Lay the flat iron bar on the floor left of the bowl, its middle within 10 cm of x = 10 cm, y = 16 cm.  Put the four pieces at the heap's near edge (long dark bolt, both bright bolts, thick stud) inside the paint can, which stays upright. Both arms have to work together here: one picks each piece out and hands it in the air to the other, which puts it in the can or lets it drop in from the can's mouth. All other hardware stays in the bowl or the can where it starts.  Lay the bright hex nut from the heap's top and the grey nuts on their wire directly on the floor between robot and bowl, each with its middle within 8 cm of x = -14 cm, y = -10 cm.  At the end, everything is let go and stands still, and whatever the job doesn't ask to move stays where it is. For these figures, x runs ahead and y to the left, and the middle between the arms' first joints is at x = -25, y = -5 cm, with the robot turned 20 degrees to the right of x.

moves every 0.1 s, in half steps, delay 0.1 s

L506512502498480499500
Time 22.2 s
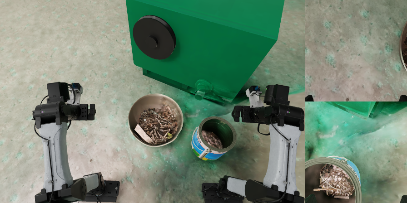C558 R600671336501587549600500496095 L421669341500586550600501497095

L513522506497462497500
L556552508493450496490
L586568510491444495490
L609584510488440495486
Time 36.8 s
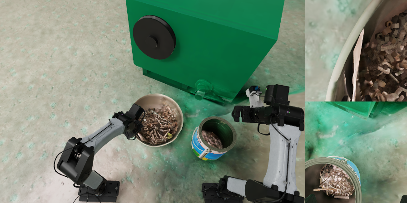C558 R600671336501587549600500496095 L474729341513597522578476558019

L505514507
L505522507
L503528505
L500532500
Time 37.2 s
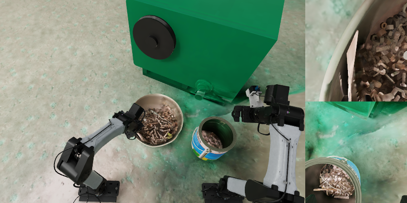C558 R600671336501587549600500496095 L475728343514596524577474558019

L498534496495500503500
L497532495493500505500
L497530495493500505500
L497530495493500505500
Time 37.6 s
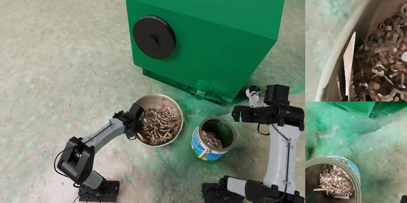C558 R600671336501587549600500496095 L475729343515596525577473558019

L497530495493500505500
L497530495493500505500
L497528495493500505500
L497530495493500505500
L497528495493500505500
L493526489492500506500
L490524487491500508500
L490516487489500509500
L489508485489498509500
L490504487489498509500
L491498489491498508500
L493496496495498506500
L496496499496498505500
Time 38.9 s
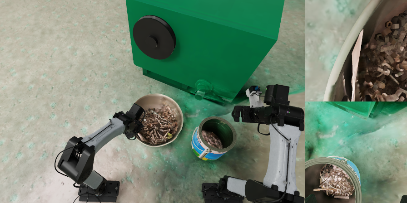C558 R600671336501587549600500496095 L474729342513597522578476558019

L496498499496498505500
hold
hold
hold
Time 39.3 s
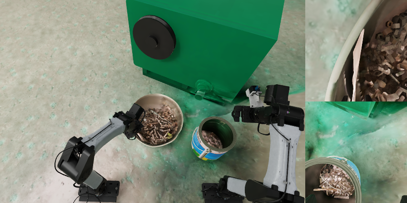C558 R600671336501587549600500496095 L474729342512597521578477559019

hold
L497502500
L497502500
hold
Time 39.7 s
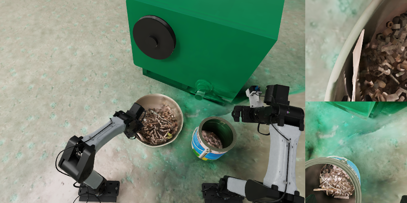C558 R600671336501587549600500496095 L474729342511597520578479559019

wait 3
L502502501
L500506500500500503500
L500510503499500504500
L502516504496500505500
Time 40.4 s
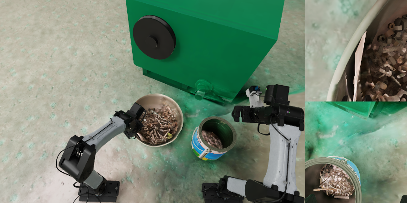C558 R600671336501587549600500496095 L474729342510597520577480560019

L505518504495500506500
L505518504495500506500
L504514501496500505500
L503510500
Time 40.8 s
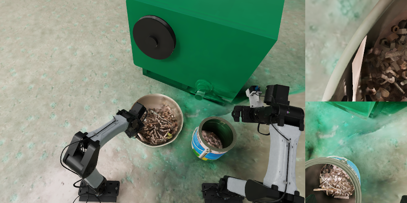C558 R600671336501587549600500496095 L474732343507598518578483561019

L501504498
hold
hold
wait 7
L500502500499500502480
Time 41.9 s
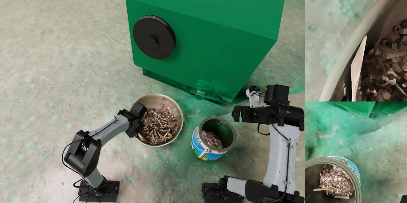C558 R600671336501587549600500496095 L474733343506598517578484561019

L500502500499500502480
L505500504501500498493
L504500501500500497494
L504500501500498497494
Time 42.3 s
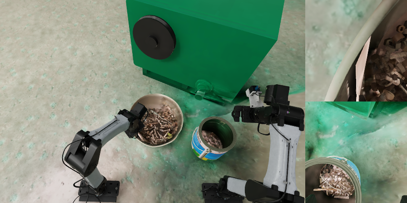C558 R600671336501587549600500496095 L474733342504599516579487560007

L503490497498498499494
L499480492494500500494
L502452491494502498494
L505424494495506493494
L491382495503508481494
L474342497510510469494
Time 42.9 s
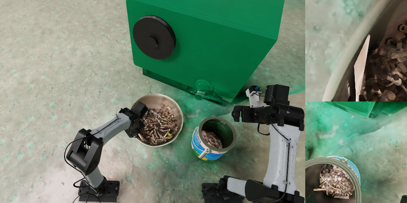C558 R600671336501587549600500496095 L474733342503599513580490559007

L451316503522512456494
L429306511535510449495
L413392500534516453495
L417492480519526461495
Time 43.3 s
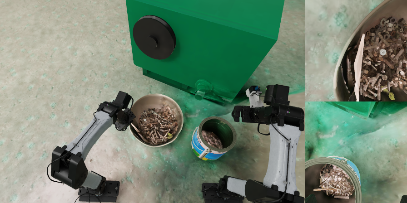C558 R600671336501587549600500496095 L465707346523594527575465556006

L415578468512532463495
L414604472517534462495
L409602484528530461495
L410592498536526460495
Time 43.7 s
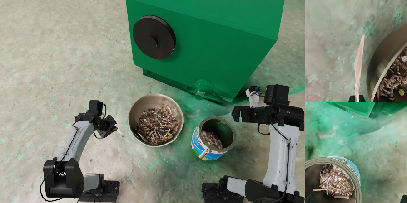C558 R600671336502587549600500496095 L446721340539589524569454557006

L426592504534522466495
L441594502527518471495
L476570501525518479495
L497544503524516487495
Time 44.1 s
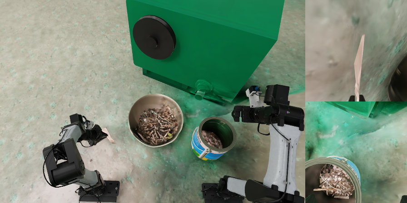C558 R600671336502587549600500496095 L430739338553580528560442555006

L512520505521514491495
L513518497512510495495
L512514492507508495495
L510512485504506495495
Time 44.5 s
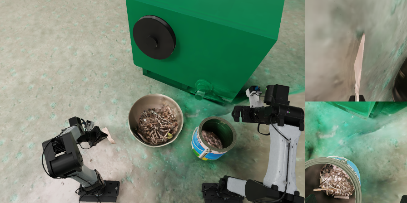C558 R600671336502587549600500496095 L430743340557576532560435547006

L510510485501504496495
L510510482
L510510482
L510510482
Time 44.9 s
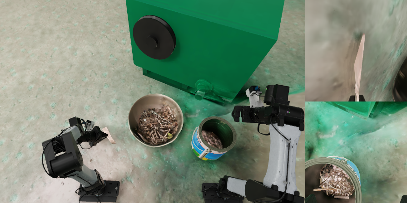C558 R600671336502587549600500496095 L430743341557575533560434545006

L509508484
L507508485
L507508485
L507508485
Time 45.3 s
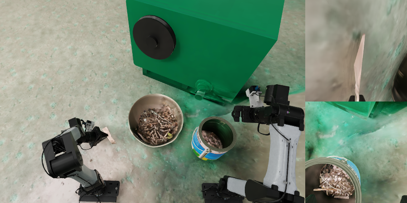C558 R600671336502587549600500496095 L430743341558574534559432544006

L504508485494502500495
L504508485494502500496
L503508487494502500496
L503508487493500499520
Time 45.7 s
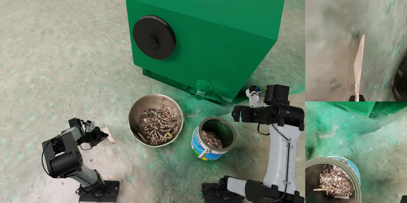C558 R600671336502587549600500496095 L431743341559573535559432543006

L503508487493500499520
L503506487493500499515
L500492503
L498490506
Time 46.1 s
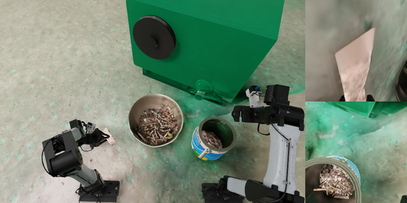C558 R600671336502587549600500496095 L431745338559574531559434545024

L498490506
L495488496502502501500
L490488487500504500500
L476478482500502500500
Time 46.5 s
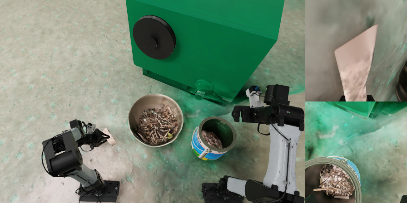C558 R600671336502587549600500496095 L432745337560575529559434546024

L461468481500498500500
L461450491499492504500
L470438496498490509500
L518428500495496519500
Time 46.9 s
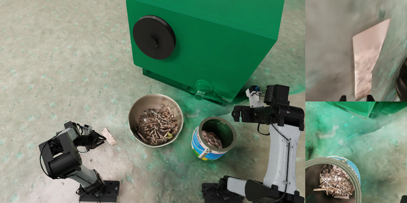C558 R600671336502587549600500496095 L427742333559576528558436550024

L558426502490498528500
L605428502486506535500
L622432503485504540500
L625436506482500543500
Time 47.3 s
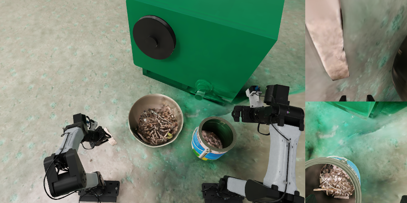C558 R600671336502587549600500496095 L440730332549585520572447545024

L621438508484496544500
L622434516488496545500
L624436520490496543500
L619462527491496542500
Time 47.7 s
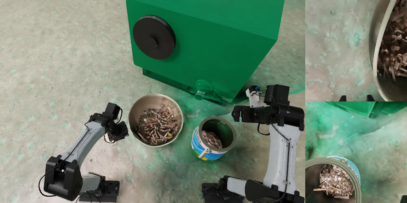C558 R600671336502587549600500496095 L465719332532594508588467535024

L610486527495496540500
L588540519492496540500
L575578510491500539500
L549584507493498533500
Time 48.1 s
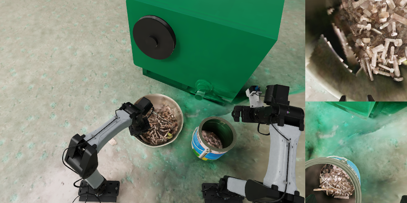C558 R600671336502587549600500496095 L486719334514599502595487529024

L535568511497498526500
L518530515503496513500
L510504522507494504500
L503496518507494501500
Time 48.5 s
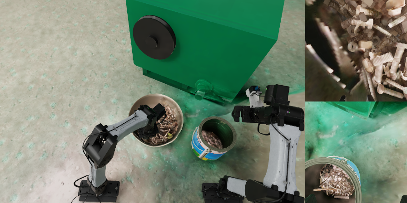C558 R600671336502587549600500496095 L492730333500600495596502527024

L504496517506494500500
L506496515506494500500
L506496515506494500500
L503498513506496500500
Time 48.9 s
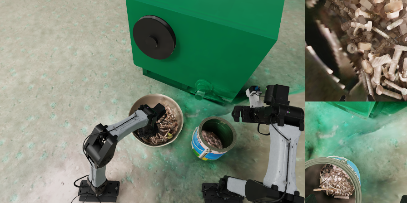C558 R600671336502587549600500496095 L492730334500600497596501528024

L501500508
L500502506
L502502504
L503502503
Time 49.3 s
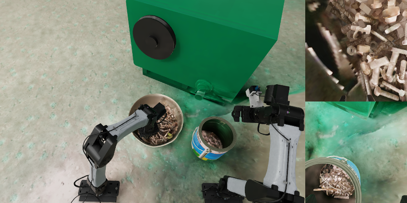C558 R600671336502587549600500496095 L492729335499600498596501529024

hold
hold
hold
hold
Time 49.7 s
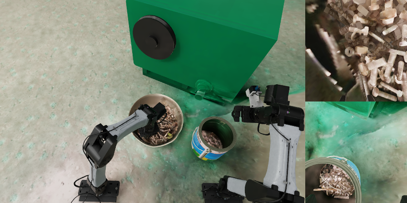C558 R600671336502587549600500496095 L492729335500600499596500529024

hold
L503508503
L507512504501498498500
L512524505500496500500
L516532503
L517538501
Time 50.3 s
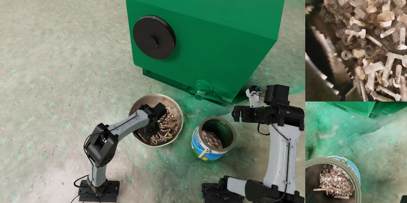C558 R600671336502587549600500496095 L493731336500600499595500530024

L517540499
L518534497
L518530497
L515524497
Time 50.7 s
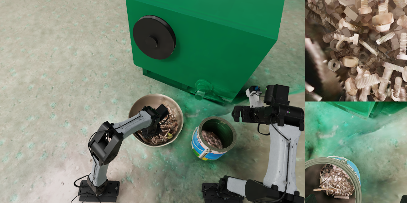C558 R600671336502587549600500496095 L496736337500600499595500531024

L513518497499500502500
L508510499
L506504500
L507504501
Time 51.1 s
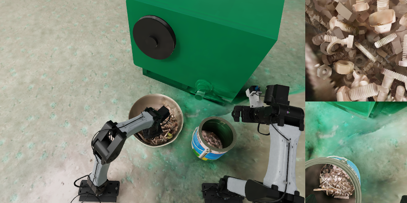C558 R600671336502587549600500496095 L497739337499600498595501532024

L507506501
L507510501
L504512498
L503510497
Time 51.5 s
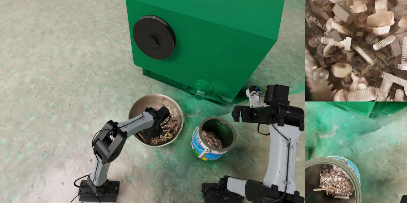C558 R600671336502587549600500496095 L497740337500600499595501532024

L502508494
L499508492
L499508492
L499508492
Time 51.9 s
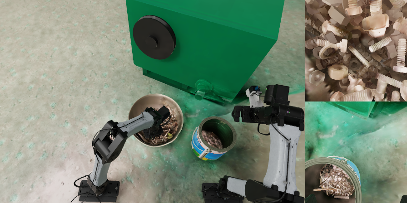C558 R600671336502587549600500496095 L498740338500600500595500532024

L498508490
L496508492
L497506495
L497504497
L497502497
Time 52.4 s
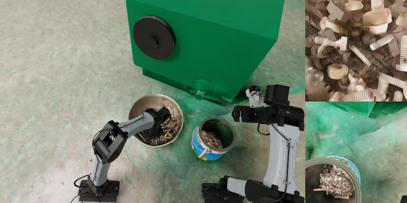C558 R600671336502587549600500496095 L498741337500600499595500531024

L497502497
L497502497
L497502497
L497502497
L497502497
L497502497
L497502497
L497502497
L497502497499500502476
L497502497499500502476
L502500501500500500492
L502498501500500500492
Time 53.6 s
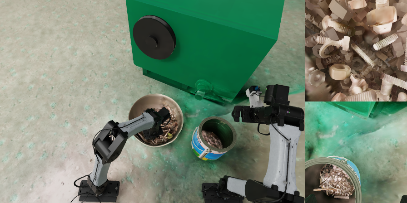C558 R600671336502587549600500496095 L498741336499600499595501531010

L502498501500500500491
R475500508512486505500 L503488497497502497491
R450498516521472510500 L505476494495506496492
R406506510533450517500 L523444491495516478491
R373506505543434520500 L542412488495526462491
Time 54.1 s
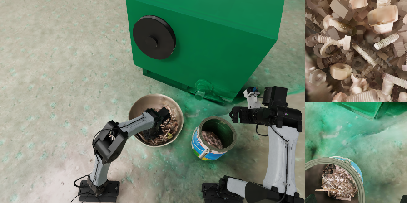C558 R597673337496586551600503502095 L497741336499600498595502530010

R345512498550420524493 L566370487501540433491
R329510498556414529493 L581330487506552411491
R324510501561410530492 L586308488509556396491
R321506501562408531500 L583310486510560391491
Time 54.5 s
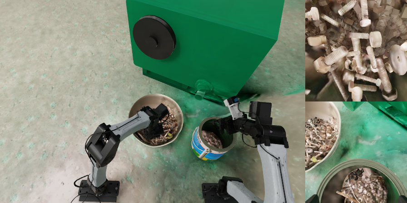C558 R574680333465573559591512539088 L504729333522597492597479515010

R321504499564408533494 L578332485510560398491
R323502493563408534500 L574344484510556404491
R336508487557414532495 L564364489513546419491
R349510483550422531500 L555370497515536429491
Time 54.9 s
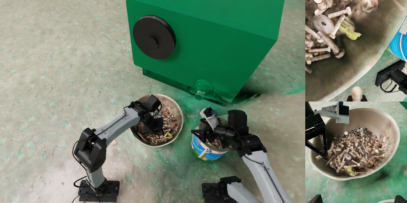C558 R547689331430554547562512578081 L512712330555581481582443496010

R383506488539438525500 L543388502517524446491
R410504489530452520500 L530406504518516457491
R447488498526470516500 L522422505517512467491
R471482497521482512500 L518428507516508472491
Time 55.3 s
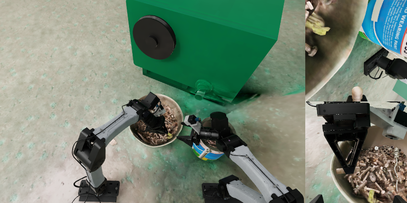C558 R530695329414541530535507593079 L516706329566571476571431489010

R487482497514490509500 L516430509516506474491
R491486495509492505500 L515432510516506474491
R492492494506492505500 L512438510515504479491
R494494492505494504500 L509454508511504483491
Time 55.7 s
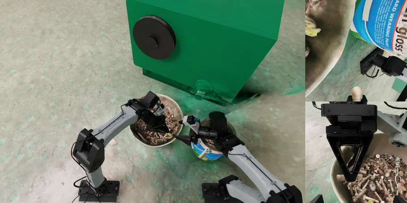C558 R528694329411537529532502595079 L517701330570568477567427486010

R495496493503494503500 L506476502506502492491
R497498495
R498498496 L500508500
L500508500
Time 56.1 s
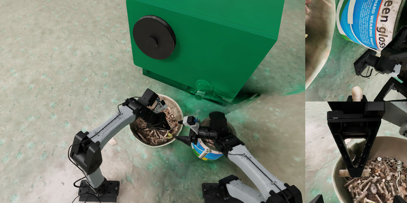C558 R527693328410535527529501596079 L518696330574564479562423481010

L500508500
L500508500
L500508500
L500508500
L499508502
L499508502
L499508502
L500508500
L499508502
L499506502
L499506502
L500506500
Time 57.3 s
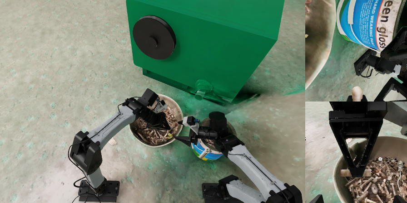C558 R527693328410535526529501596079 L518696331573565479562424481010

L500506500
L500506500
L500504500
hold
